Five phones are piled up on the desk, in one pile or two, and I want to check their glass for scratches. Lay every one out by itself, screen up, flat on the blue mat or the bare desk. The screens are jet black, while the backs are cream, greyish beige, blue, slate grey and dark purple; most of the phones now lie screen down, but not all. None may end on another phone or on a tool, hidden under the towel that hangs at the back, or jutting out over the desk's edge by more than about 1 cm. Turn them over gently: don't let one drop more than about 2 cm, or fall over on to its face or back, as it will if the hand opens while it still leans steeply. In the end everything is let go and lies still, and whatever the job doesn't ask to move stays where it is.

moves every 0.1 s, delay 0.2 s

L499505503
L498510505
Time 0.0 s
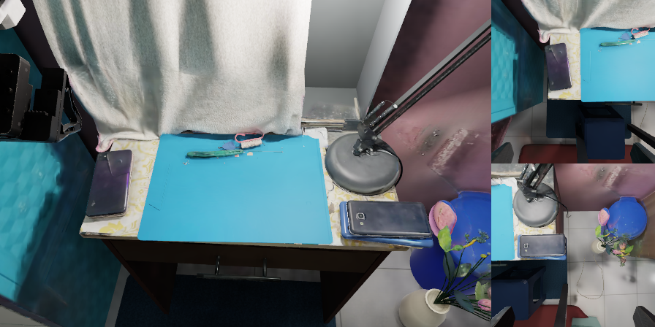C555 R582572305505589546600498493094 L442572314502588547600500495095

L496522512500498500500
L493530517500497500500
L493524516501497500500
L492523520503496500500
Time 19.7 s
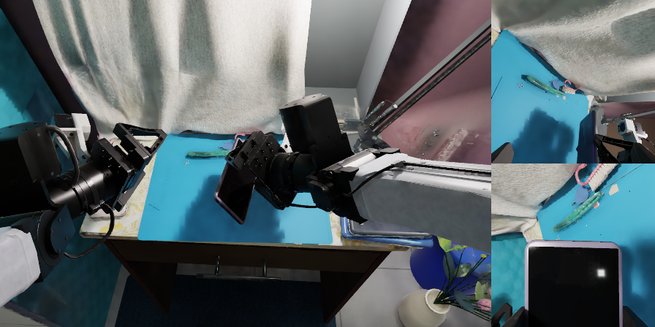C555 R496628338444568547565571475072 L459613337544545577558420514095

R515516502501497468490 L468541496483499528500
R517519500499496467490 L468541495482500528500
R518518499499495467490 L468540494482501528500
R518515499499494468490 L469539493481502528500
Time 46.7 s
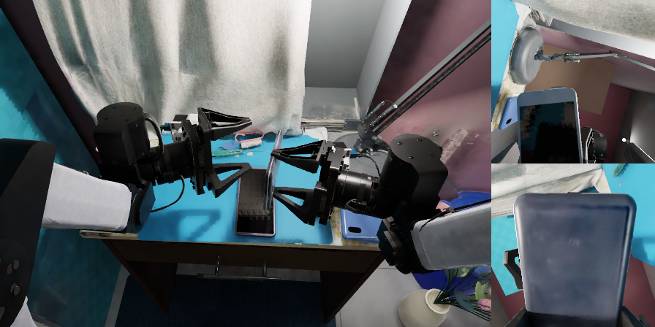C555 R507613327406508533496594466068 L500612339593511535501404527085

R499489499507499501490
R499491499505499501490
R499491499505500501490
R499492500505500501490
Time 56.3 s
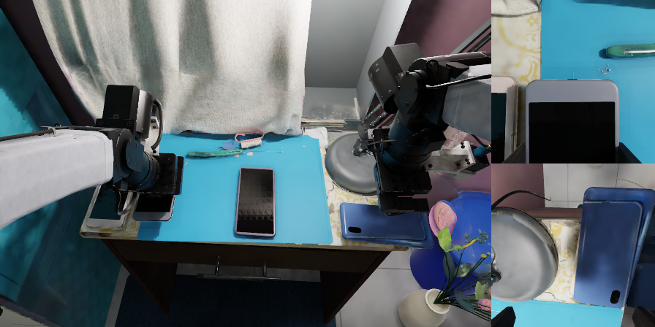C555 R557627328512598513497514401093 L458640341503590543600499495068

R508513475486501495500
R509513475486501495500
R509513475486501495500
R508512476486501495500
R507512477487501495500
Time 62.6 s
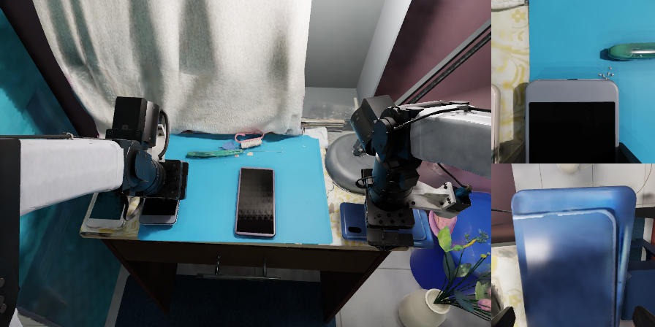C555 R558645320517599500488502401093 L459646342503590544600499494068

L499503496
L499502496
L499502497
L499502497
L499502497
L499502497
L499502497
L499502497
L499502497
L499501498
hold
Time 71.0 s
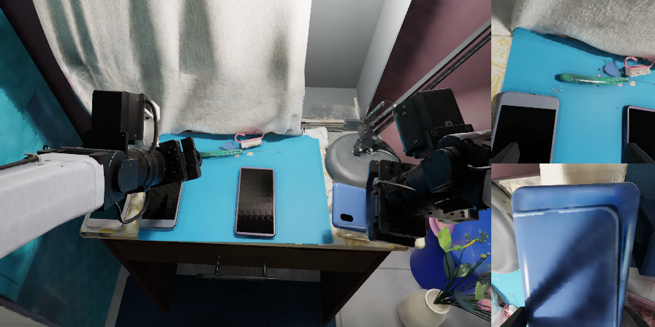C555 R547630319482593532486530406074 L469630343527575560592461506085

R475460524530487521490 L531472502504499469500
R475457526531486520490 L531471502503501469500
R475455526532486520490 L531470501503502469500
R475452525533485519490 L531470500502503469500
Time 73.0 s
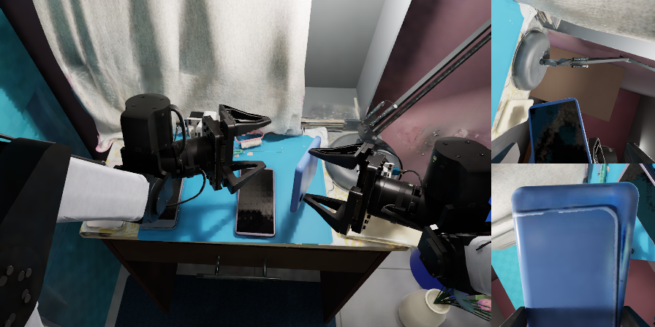C555 R521613325413517546491587452074 L508614341593517534506405530085

R494476502522492502490 L510493495504507495500
R494477502522493502490 L507492496504506497500
R493479502522493502490 L505492497505505498500
R493481502521493502490 L505492497504504498500
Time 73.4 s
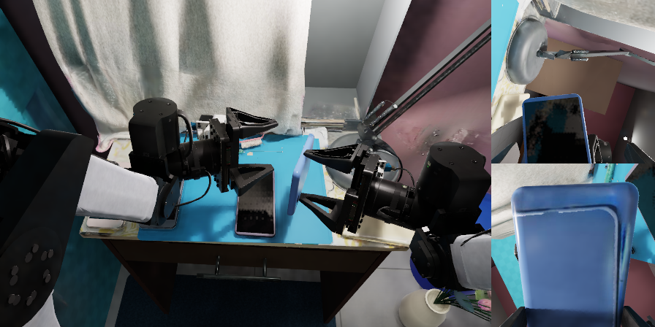C555 R519614326411512543492590458074 L510614340594514530504405531085

R495479501519494501490 L504493497504504498500
R497476502518495501490 L504494497504504498500
R497474502517496501490 L504494496504504498500
R498475502516496501490 L504495497504504499500
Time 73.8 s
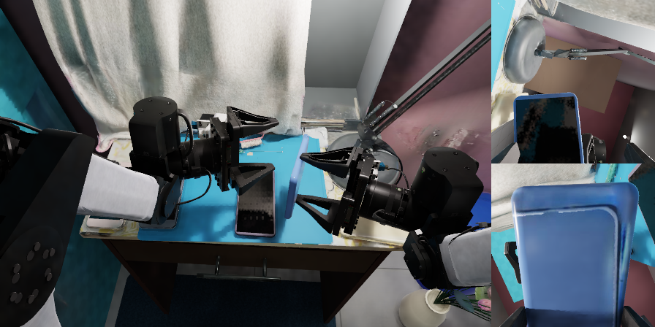C555 R518616326409510541492592461074 L510614340594513530504405530085

R498477503516497501490 L504495497504503499500
R498477503515497501490 L504496497504503499500
R498478503515497501490 L504496497504503499500
R498479503514497500490 L504496497504503499500
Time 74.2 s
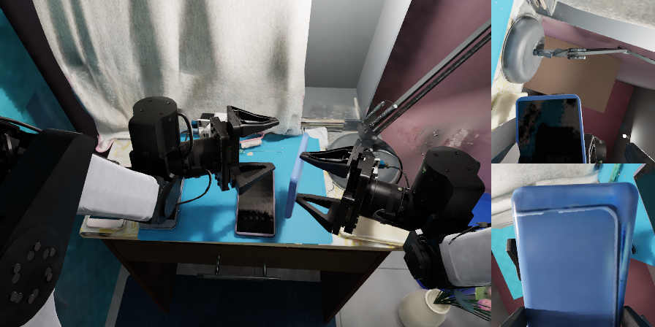C555 R518614325409509541492593463074 L511614340595513530503405530085

R498479502514497500490 L503496497504503499500
R498479502514497500490 L503496497503503499500
R498479502514497500490 L503497497503503499500
R498479502514497500490 L503497497503503499500
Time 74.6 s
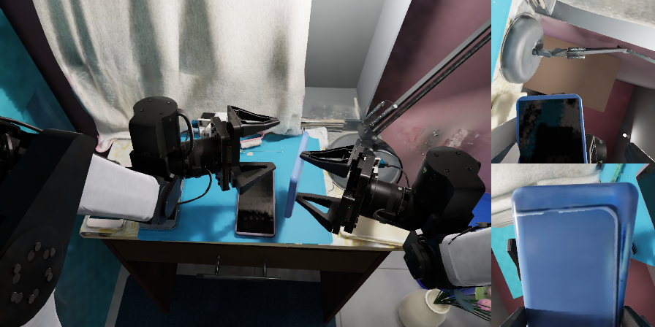C555 R518614326409508541492593463074 L511613340595512530503404529085

R498479502514497500490 L503497497503503499500
R498479503514497500490 L503497497502503499500
R498480503513497501490 L502498497502503499500
R499481504512498501490 L502498497502503499500
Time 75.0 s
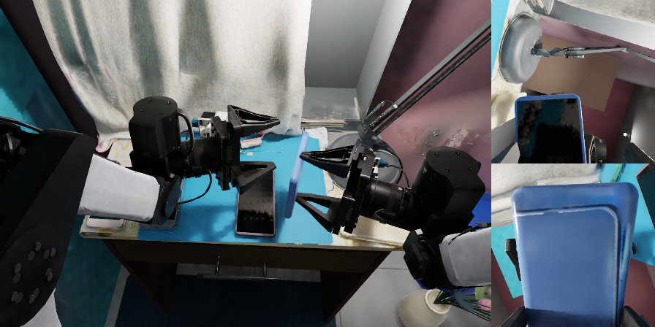C555 R518614325409508540493593465074 L511613340595512530503404529085

R499483504510499501490 L502498497502503499500
R500485505509499500490 L502498498502502499500
R500486505508499500490 L502498498
R500486505508499500490 L502498498
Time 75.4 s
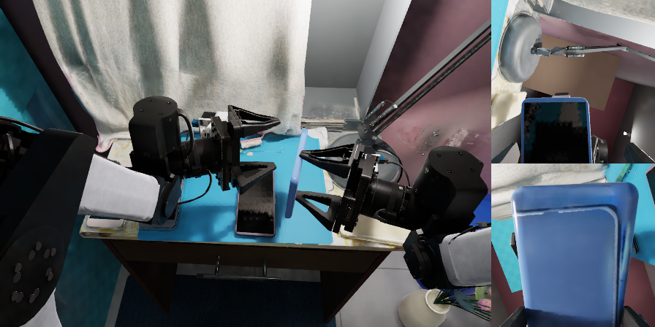C555 R518613325408506539493594468074 L511613340595512529503404528085

R500486505507500501490 L502498498
R500487505507500501490 L502499498
R500487505507500501490 L502499498
R500487505507500501490 L502499498
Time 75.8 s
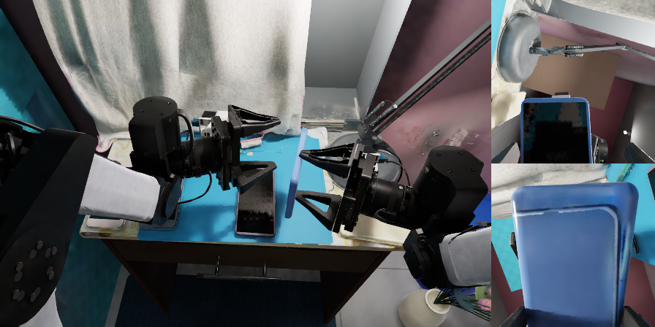C555 R518612325408506539493595468074 L511613340595511529503404528085

R500487505507500501490 L501499498
R500487505507500501490 L501500498
R500489504506500500490
R500491504505500500490
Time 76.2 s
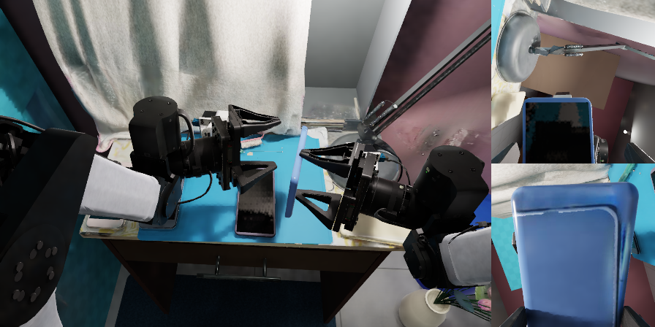C555 R518612325408505539493595470074 L511612340595511529503404527085

R500491504504500500490
R500491504504500500490
R500491504504500500490
R500492504504500500490
R500492504504500500490
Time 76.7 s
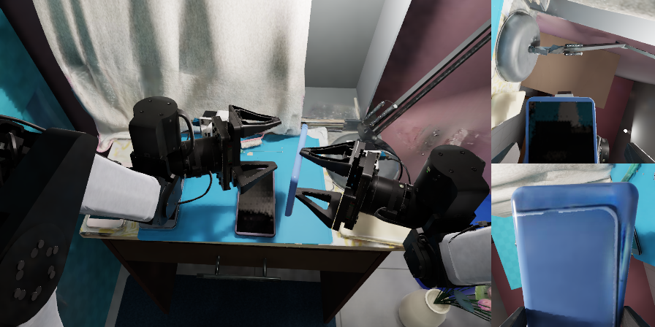C555 R517611325408505539493595471074 L511612340595511528503404527085

R500493503504500500490
R500494502503500500490
R500494502503500500490
R500494502503500500490
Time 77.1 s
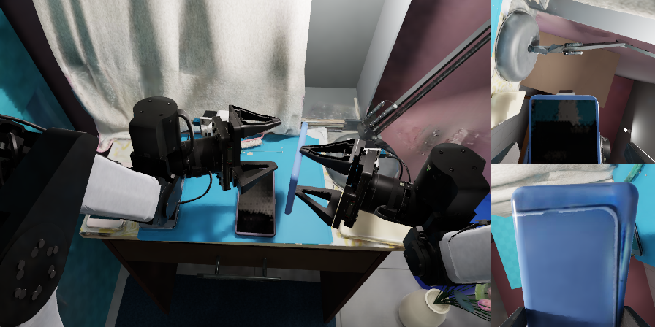C555 R517611326408505539493596472074 L511612340595510528503404527085

R500494502503500500490
R500494502503500500490
R500495501
R501495501
R501496500
R500496500
R500496500 L505500497500502501510
R501496500 L509500494500503501510
R501496500 L513500491500504501505
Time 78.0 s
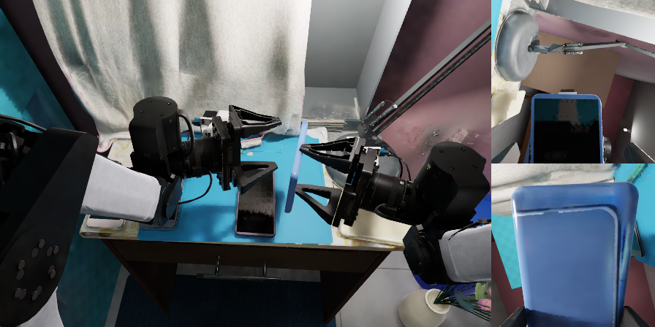C555 R517610326408504539493596472074 L511612340596510528503404527088

R500496500 L513499491500504500500
R500496500 L512499492500504500500
R501496500 L508499495
R501496500 L506499496
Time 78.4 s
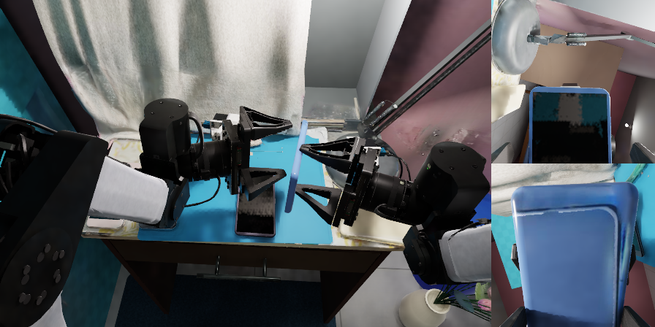C555 R517610326408504539493596472074 L516613336597511523504404527094

R501496500 L506499496500502500500
R501496500 L506499496
R500496500 L506499496500502500500
R500496500 L505499497
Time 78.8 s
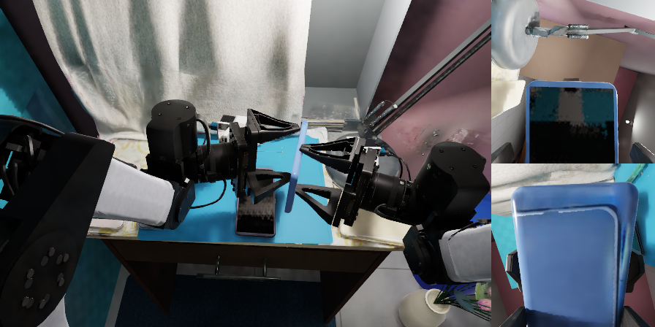C555 R517610326408504539493596472074 L518613335597511520505404527094

R501496500 L504499497500501500500
R501497500 L503499498
R500497500
R501497500
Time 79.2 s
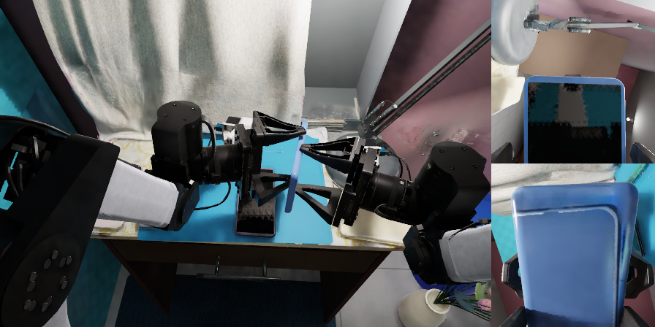C555 R517610326408504539493596473074 L520613333598511519506404527094

R501497500
R500497500
R501497501
R501497501
R501497501
R501498500
R501498500
R501498500
R501498500
R501498500
R501498500 L500499501501500500470
R501498500 L500499501501500500470
L500499501501500500485
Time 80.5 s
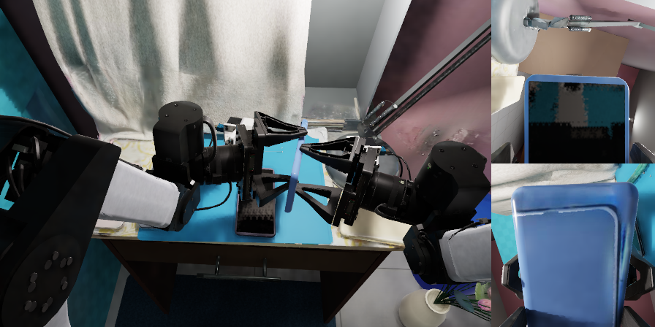C555 R517610326408504539493596473074 L520613333598511519505404527080

R500498501 L499501500500500501491
R500498501 L499501500500500501491
R500498501 L500501500500500501491
R501498501
R501498501
R501498501
R500498501
R500498501
R500498501
R501498501
R501498501
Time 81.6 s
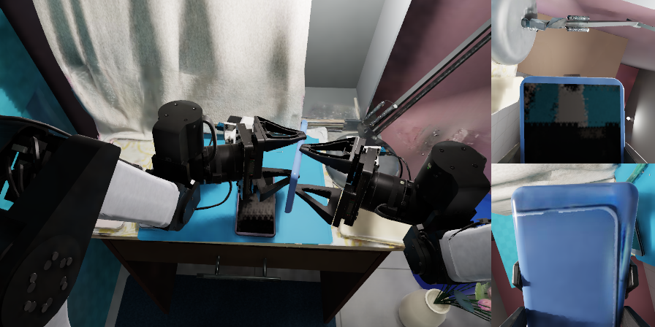C555 R517610326408504539493596472074 L520612334598511519505404526075

R500498501
hold
hold
R501499501502500500521
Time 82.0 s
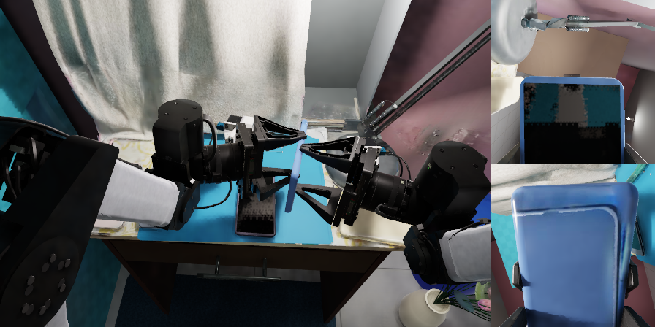C555 R517610326408504539493596472074 L520612334598511519506404526075

R501499501502500500521
R500499500501500500515
R500503500 L500496500
R500503500 L500496500
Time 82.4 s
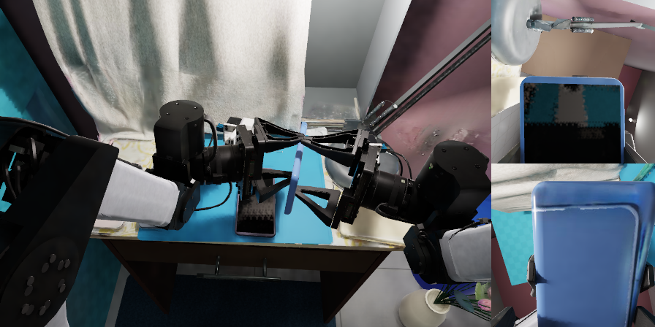C555 R517609326408503539493597476094 L520613333597513519507404527075

R500503500 L500496500
R503503498 L498497501
R507503497 L496497501
R513503493496501500500 L491498502501499499490
R520503489495502500500 L487499503501498500490
R524506488490506499500 L481503504503495505490
R524511489485508499500 L476506506505491508490
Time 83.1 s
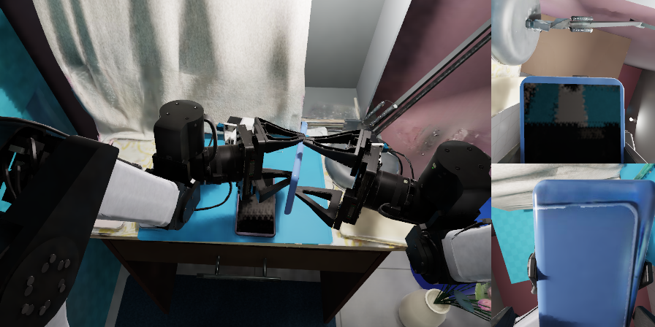C555 R520607325408502539493597477094 L520613333597512519507404526075

R518524490475510499500 L476504506509489512490
R515535493468512499500 L477501507512488515490
R514541495464514498500 L477503508513488518490
R515543496463516497500 L476507509512488520490
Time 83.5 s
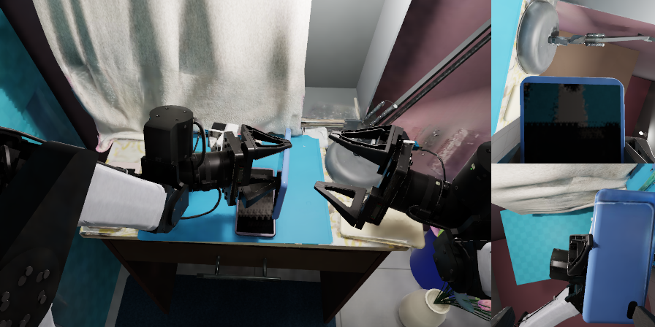C555 R526602323411503545492597478094 L514618334594522527515404526075

R516546496462517496500 L476510509511489522490
R517547495461517495500 L475511508510490523490
R518547495461517493500 L475511508509491524490
R518544495462517492500 L476509508509493525490
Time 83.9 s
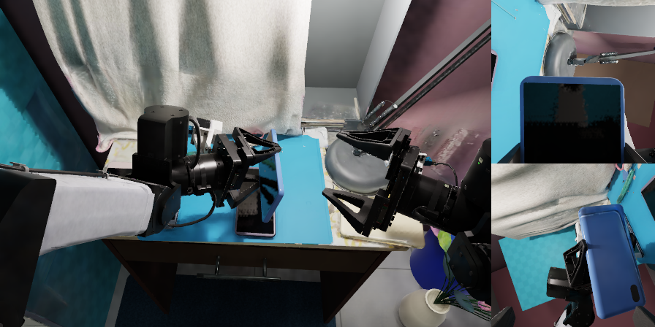C555 R529604323417515554490591460094 L508621335584537539532407519075

R519542494463517491500 L477507509509495525490
R519544491463517490500 L478503511509496525490
R519545489463517489500 L480499513510498525490
R518545486463516488500 L482496512510500525490
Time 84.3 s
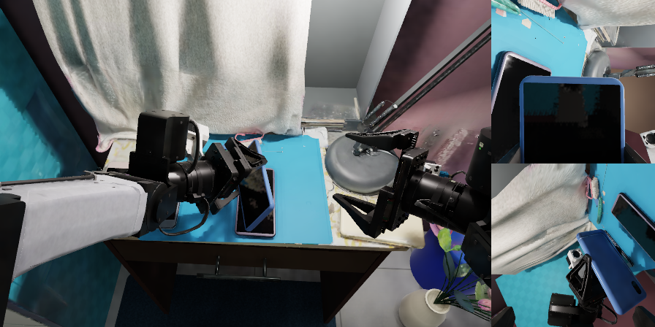C555 R535608326430535562488580441094 L500629336567559546557420518075

R517543484463515487500 L483496512509501525490
R518542482463515486500 L482497511508502525490
R518543480462514485500 L482497511507503525490
R519547478461514484500 L482498511506504525490
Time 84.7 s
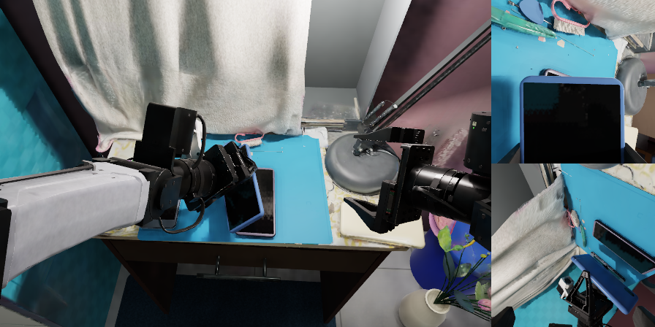C555 R539611327444555562488569428094 L494632337550572547577438514075

R520549475461514483500 L483499511505504525490
R520548473461514481500 L483502511503505526490
R521545471462513480500 L482506510501505526490
R522543471463512479500 L481510509500505526490
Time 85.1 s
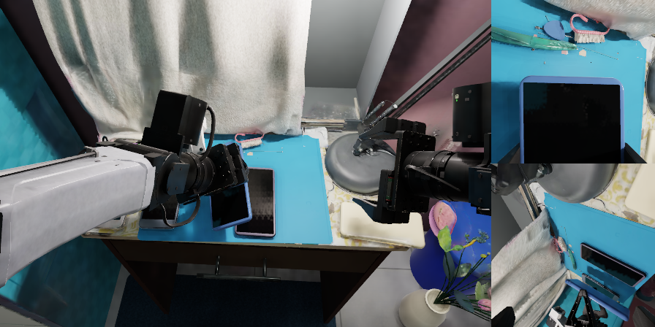C555 R543615328459574554488554417094 L489633338533581548591459507075

R524542469464512478500 L481512508500506525490
R525541467464511477500 L481514508499506525490
R525539466464510476500 L483512508499506521490
R526537465465509475500 L486510509500505518490
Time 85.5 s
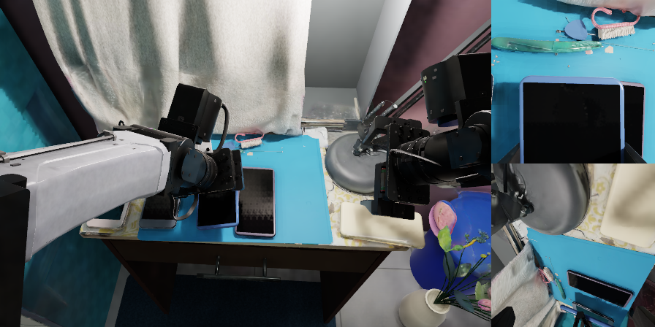C555 R547619329478589541489539409094 L485638338515589543599483499075

R525535464467508476500 L490504508501503512490
R524533462470507479500 L495499509502501507490
R523529462472506481500 L498496509503499503490
R521526463475505483500 L500495510503498501490
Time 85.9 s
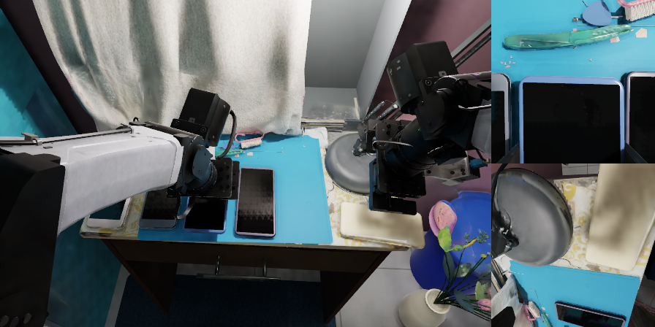C555 R550624329494596527490527404094 L481642338505592540600497494075

R519524465476504485500 L500495509503498500490
R517524466477504485500 L501495509503498500490
R517523467477504485500 L501495509503498500490
R515521467479504488500 L501495509503497500490
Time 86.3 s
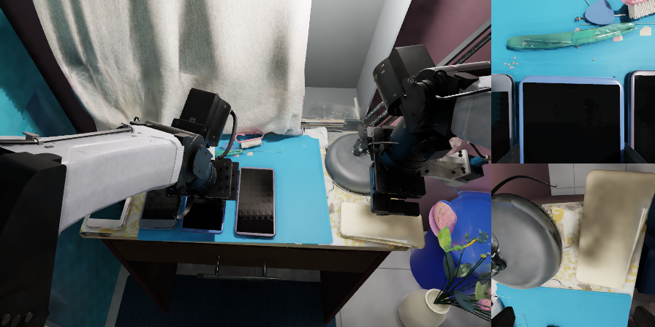C555 R553627328504598519490519402094 L481642338504592540600499493075

R513518467481503490500 L501495509503497500490
R512515467483503491500 L501495509503497500490
R511514468483503492500 L501495509503497499490
R510515468483503493500 L501495509503497499490
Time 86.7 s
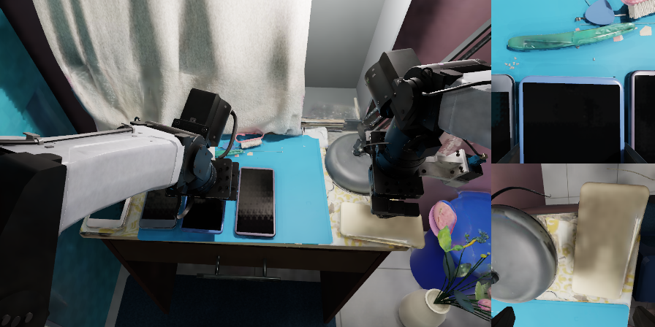C555 R555629328510598514490515402094 L481642338503591540600500493074

R509515469483503493500 L501495509503497499490
R509514469484503493500 L501495509503497499490
R509515469484503493500 L501495509503497499490
R509515469484503493500 L501496509503498499490
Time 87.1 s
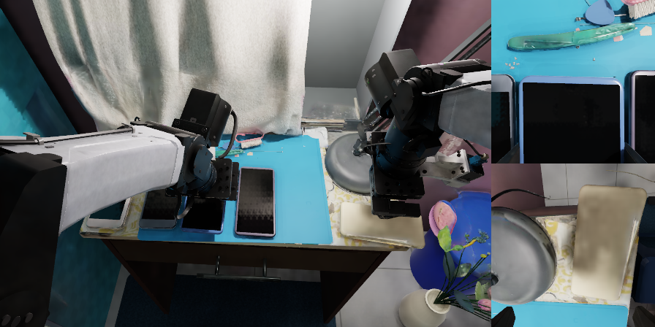C555 R555629328510598514490515402094 L481641339503591540600500493074

R509515469484503493500 L501497507502498499490
R509515469484502493500 L501499505
R509515469483502493500 L500499503
R509515469483502493500 L500499503
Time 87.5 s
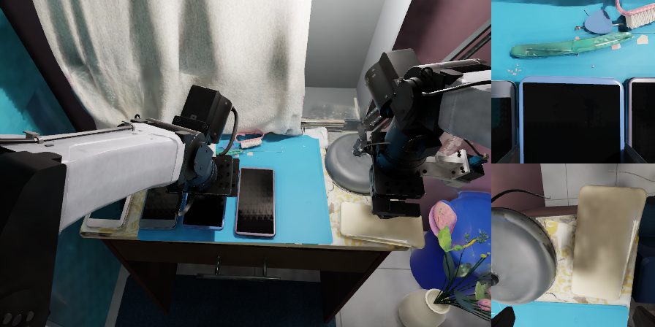C555 R555629328511598514489515402094 L481641340503591542600500493075

R509515469484502493500 L500499502
R509515469484502493500 L500499503
R509515469484503493500 L500500502
R509515469484503493500 L500499502
R509515469484502493500 L500500502
R509515469484502493500 L500500502
R509515469484502493500 L500500502
R509515469484502493500 L500500502
R500500500500500500500 L500500500500500500490
hold
R500501498
R501502491496500499500
R502503486493500499500
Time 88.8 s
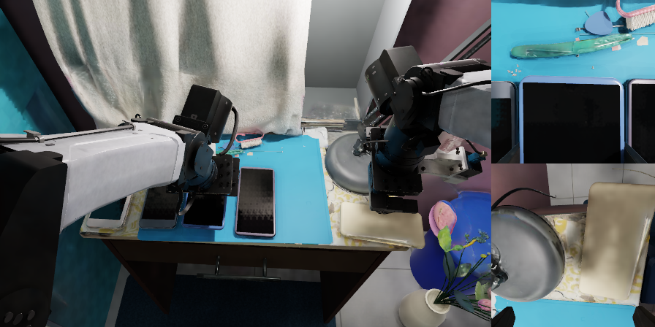C555 R555628331510598519489520403094 L481640340503591542600500494074

R503503483492500499500
R503503483492500499500
R503503482492500499500
R503503482492501499500
R503503482492501499500
R503503482492501499500
R503504482492501499500
R503504482492501499500
R502503483492501499500
R502503484492501499500
R503503484493501499500
R503503484493501499500
R502504483493501499500
R503504483492501499500
R503504483493501499500
R503504483493501499500
R503504484493501499500
R502504483492501499500
R502503488494500499500
R501501496498500500500
R500500500500500500500
hold
R501501495
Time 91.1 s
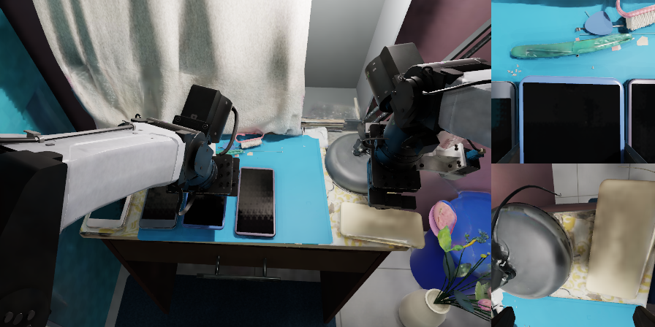C555 R554628333509597522490523403094 L481640340503591542600500494074

R502502491496500499500
R502502489495500499500
R502503489495500499500
R502503488495500499500
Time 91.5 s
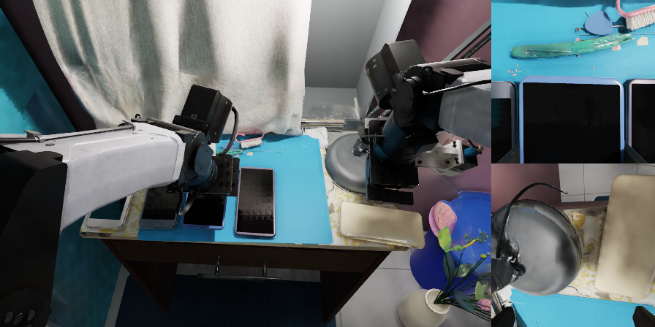C555 R554627334509597524489525404094 L481640340503591542600500494074

R502503488494500499500
R502503487494500499500
R502503487494500499500
R502503487494500499500
R502503487494500499500
R502503487494500499500
R502502489495500499500
R502502490496500499500
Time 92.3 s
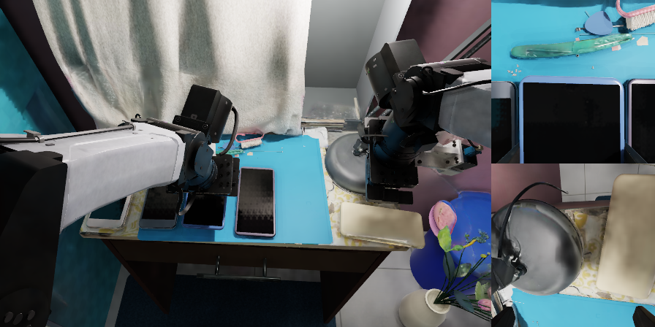C555 R554627334509597524489525404094 L481640340503591542600500494074

R501501493497500499500
R501501495
R501501496
R501501496
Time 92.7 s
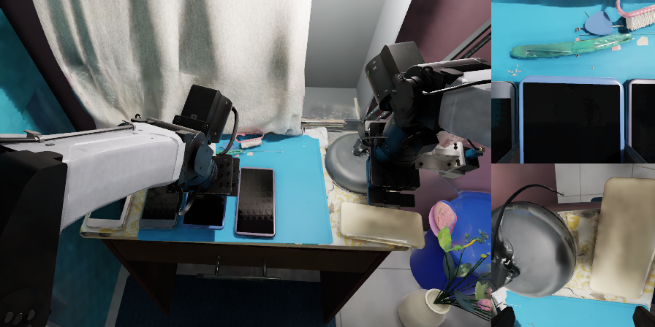C555 R554628333509597522490523403094 L481640340503591542600500494074

R501501497
R501501497
R501501497
R501501497
R501501497
R501501497
R500501497
R500500498
hold
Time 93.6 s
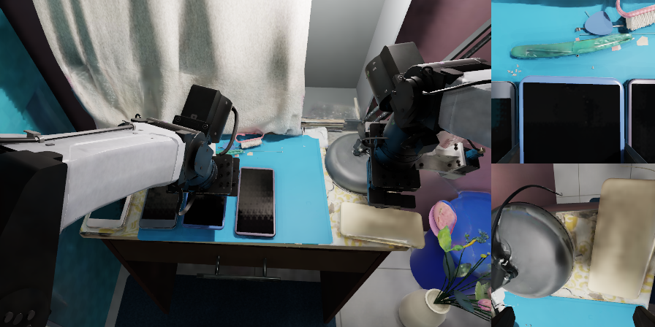C555 R555628332510597521490522403094 L481640340503591542600500494074

hold
hold
hold
R501501498499501500500
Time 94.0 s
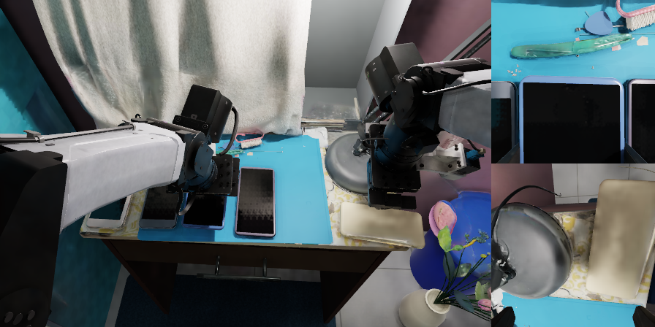C555 R555628332510597520490521403094 L481640340503591542600500494074

R501502496498501499500
R502506490494503498500
R504508485491504498500
R505511482489505497500
R506514482488505496500
R506516482488505496500
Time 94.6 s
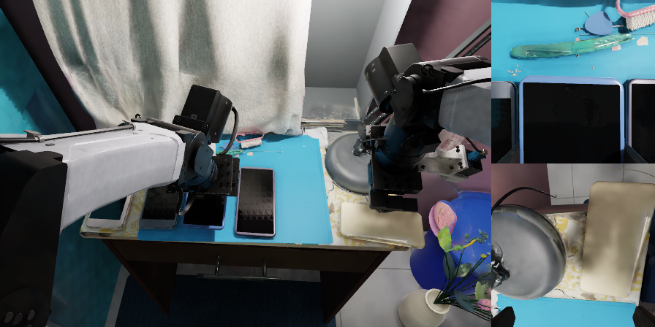C555 R555628330510598517489518402094 L481640340503591542600500494074

R505515484489505496500
R504512487491504496500
R504511489492503496500
R505512489492503496500
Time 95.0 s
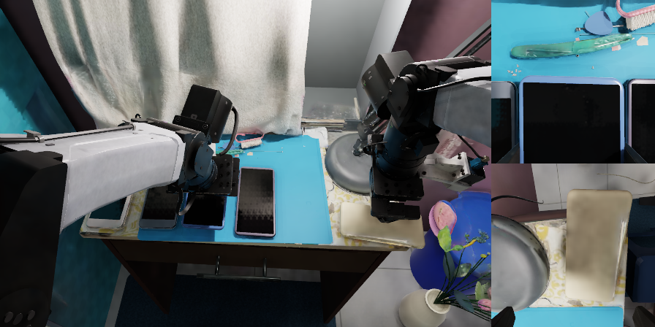C555 R556629326513599508486510402094 L481640340503591542600500494074

R505513487491504496500
R505513488491503497500
R504511490493503497500
R504509493494502497500
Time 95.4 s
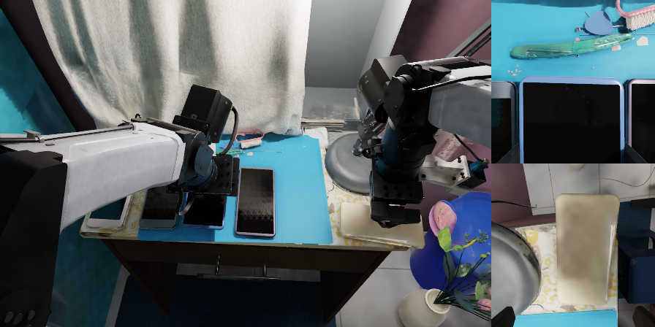C555 R556631324514599503484506401094 L481640340503591542600500494074

R503508494495502498500
R503509495496502498500
R503509494496502498500
R503509494496502498500
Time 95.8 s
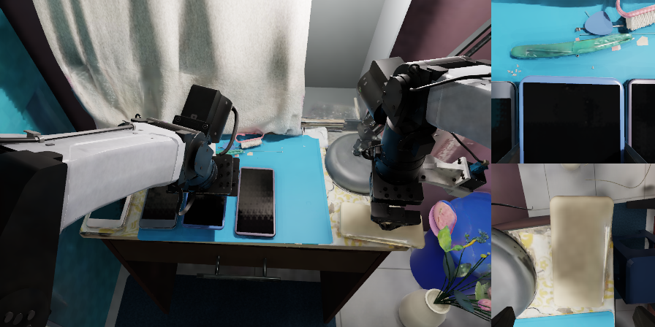C555 R556631323515599501484504401094 L481640340503591542600500494074

R503509495496501498500
R503509494496501498500
R503509494496501498500
R503509494496501498500
R503509495496501498500
R503509494496501498500
R503509495496501498500
R503508495496501498500
R503508495496501498500
R503508495496501498500
R503507495497501498500
R503507495497501498500
R503507495497501498500
R503510495497501498493 L500502500
R503513495497501498493 L500504500
R502522495497501499495 L500510501
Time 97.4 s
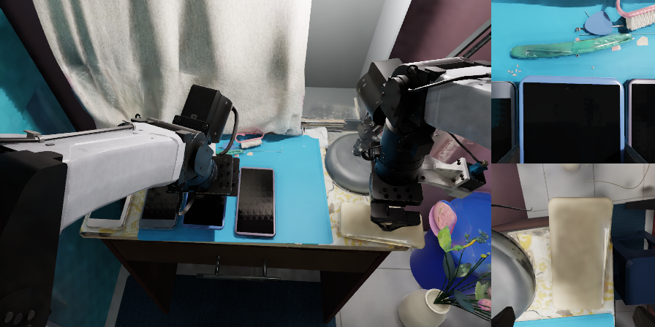C555 R557631323516599501483503401092 L481640340503591542600500494074

R502529495497501499500 L500516501500499500490
R502532497 L500520501
R501530499 L499520499
R501524501 L499515498
